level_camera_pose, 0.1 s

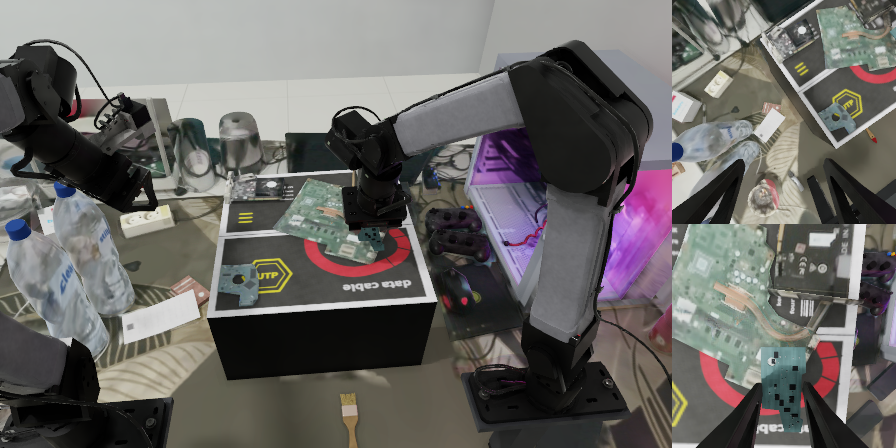R 63 556 591, -3 94 33, 99 -1 11, 44. L -315 434 532, 22 89 40, 87 0 -49, 86. Camera 820, 0 68 73, 100 0 0
R516639398497594533599499511044 L421608383522589540587500451086

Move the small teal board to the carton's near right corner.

R524641390496594533599500511039
